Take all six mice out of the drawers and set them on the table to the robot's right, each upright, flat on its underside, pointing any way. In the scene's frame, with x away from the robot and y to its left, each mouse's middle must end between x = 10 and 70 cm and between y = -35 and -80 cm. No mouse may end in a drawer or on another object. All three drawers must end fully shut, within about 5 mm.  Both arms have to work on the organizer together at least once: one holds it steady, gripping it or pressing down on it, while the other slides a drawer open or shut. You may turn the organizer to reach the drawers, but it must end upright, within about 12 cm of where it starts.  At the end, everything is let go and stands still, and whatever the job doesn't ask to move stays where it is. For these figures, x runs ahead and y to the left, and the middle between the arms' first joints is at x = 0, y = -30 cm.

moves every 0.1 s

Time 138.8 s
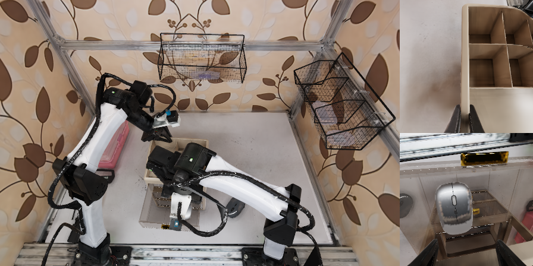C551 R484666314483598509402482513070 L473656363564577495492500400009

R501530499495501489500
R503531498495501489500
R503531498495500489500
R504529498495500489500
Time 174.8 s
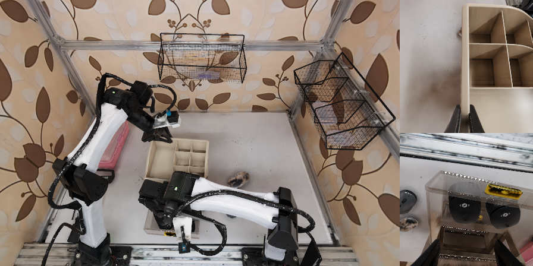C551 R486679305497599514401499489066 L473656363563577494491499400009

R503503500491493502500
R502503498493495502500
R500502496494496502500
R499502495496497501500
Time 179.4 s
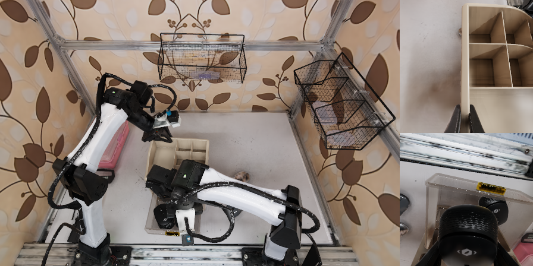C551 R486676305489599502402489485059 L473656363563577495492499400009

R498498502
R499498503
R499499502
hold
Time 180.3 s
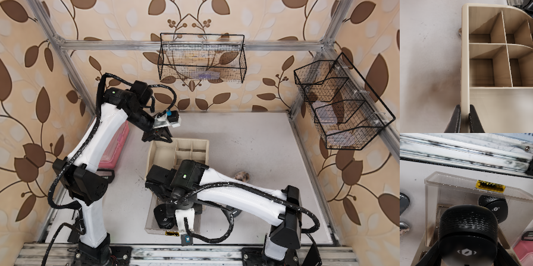C551 R485676306489599504402489486059 L473656363563577495492499400009

R529501500500504501500
R544502499500506501500
R538496500500505503500
R536497504500508504500
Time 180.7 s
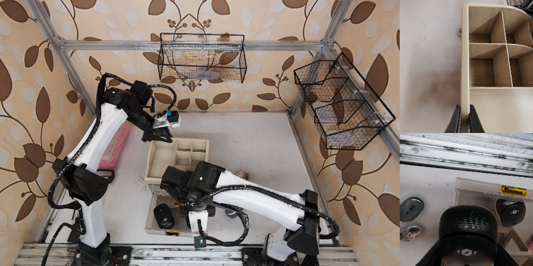C551 R496676305489599504401489490059 L473656363563577495492499400009

R537503506500509502500
R544509506499511501500
R535505504500509502500
R533505507500511503500
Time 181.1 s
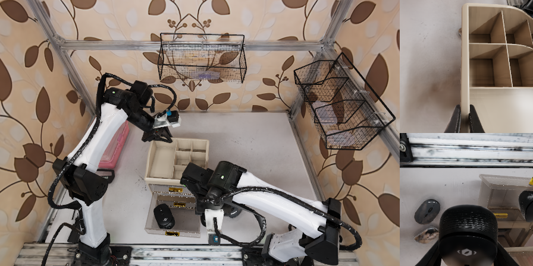C551 R508678307489599505401489501059 L473656363563577495492499400009

R534508510500514503500
R539512512500516501500
R539513513500519502500
R537514515500520502500
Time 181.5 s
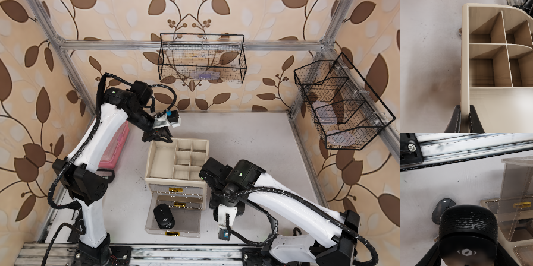C551 R520681311490599507402489519059 L473656363563577495492499400009

R528512512500516502500
R528513513500517502500
R529514515501519503500
R535516518501524503500
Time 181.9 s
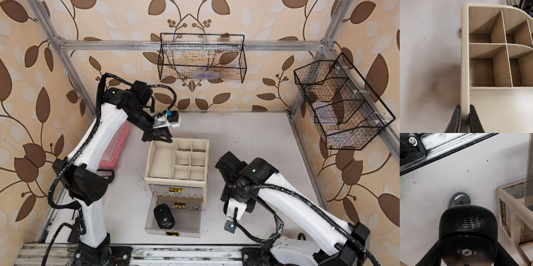C551 R531685316492599509409489539059 L473656363563577495492499400009

R535516517501525503500
R533516517501524502500
R532517518501524502500
R532517518502524502500
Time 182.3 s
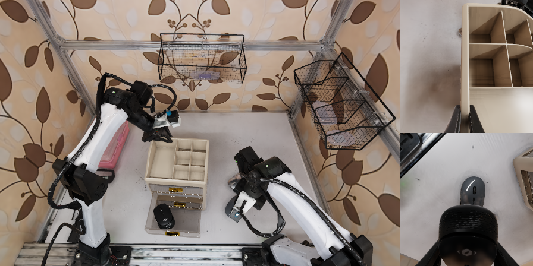C551 R541689321494599510421489560059 L473656363563577495492499400009

R533517519502525502500
R534517519502525502500
R535518520502525502500
R535520521502524501500
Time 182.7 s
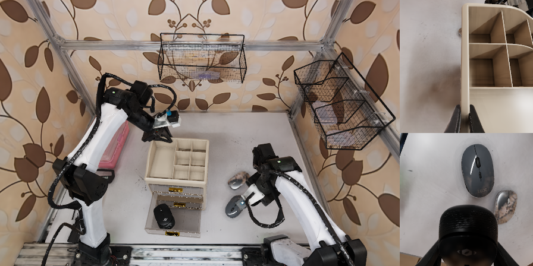C551 R554694328497599512444488582059 L473656363563577495492499400009

R535521521502523501500
R525516517502516501500
R522522515501514501500
R521529514500513501500
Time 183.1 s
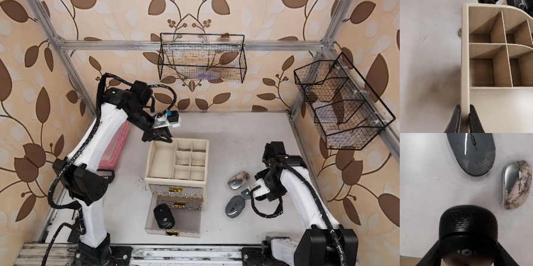C551 R563699334499599512461488591059 L473656363563577495492500400009

R519529510499511501500
R512532507499507501500
R504530505500503501500
R502532503499502501500
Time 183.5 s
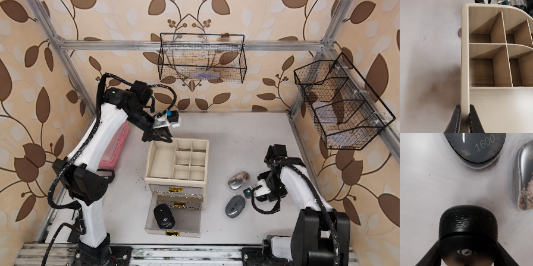C551 R567709335500600509467492594059 L473656363563577495492500400009

R502526502499501501500
R502521502497501501500
R501518501495501501500
R501517499494501501500
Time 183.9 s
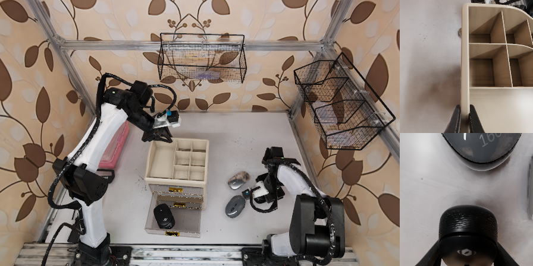C551 R567715336499600504467496594059 L473656363563577495492500400009

R501514499494501501500
R501508500497501501500
R501506501497501501500
R501506502497501501500
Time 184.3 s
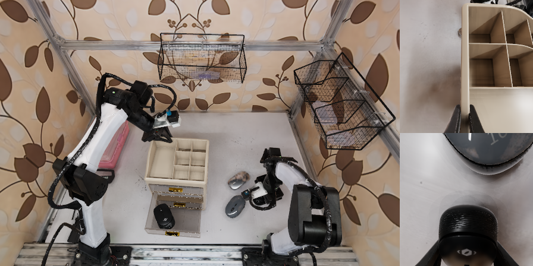C551 R567719335499600497467502594059 L473656363563577495492500400009

R501508502496501501500
R501507500496501501500
R501504499
hold
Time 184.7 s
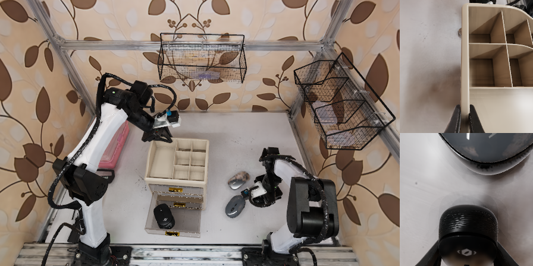C551 R567721336498600493467506594059 L473656363563577495492500400009

R501500499500501500522
R501500499500501500522
R501500499500501500515
hold
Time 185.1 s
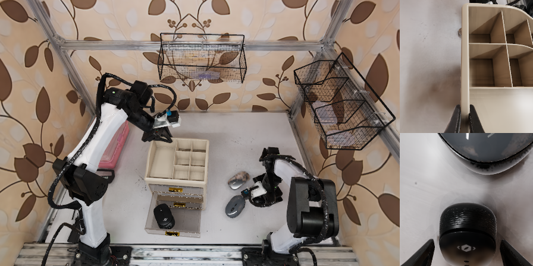C551 R567721336498600493468506594080 L473656363563577495492500400009

hold
hold
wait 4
R500487499508500500500
R500473499516500499500
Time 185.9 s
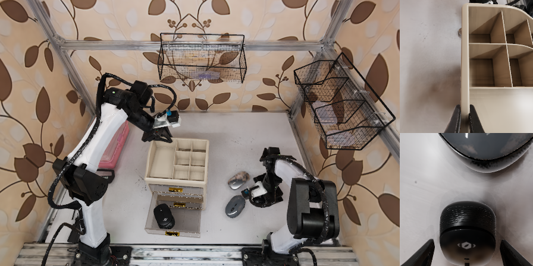C551 R567721336499600494468505595080 L473656363563577495492500400009

R499453499518499499500
R498442499515498499500
R484449488507490499500
R471458478503483499500
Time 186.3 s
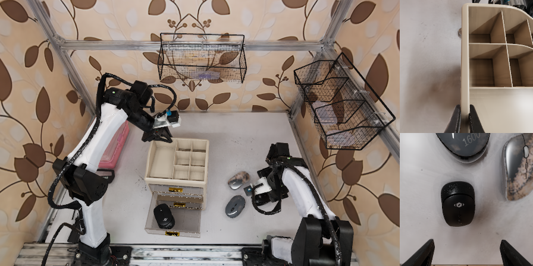C551 R565702337500599517465484592080 L473656363563577495492500400009

R462472468500477499500
R463479466499476499500
R476487476499483499500
R477488478500482499500
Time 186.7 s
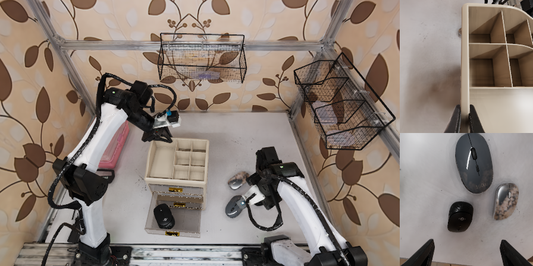C551 R554696328496598518446483582080 L473656363563577495492500400009

R475486479501480499500
R469483478503475499500
R468482477504474499500
R470483478504474499500
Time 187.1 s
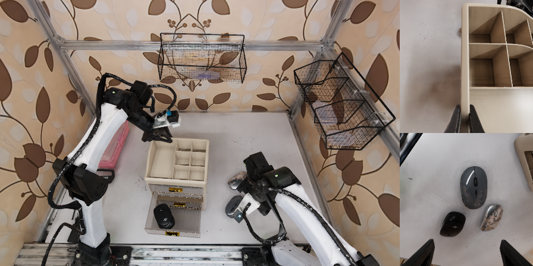C551 R544691321492598519427481566080 L473656363563577495492500400009

R471484478503474499500
R472483480503475500500
R472483480503475500500
R471482480504474501500
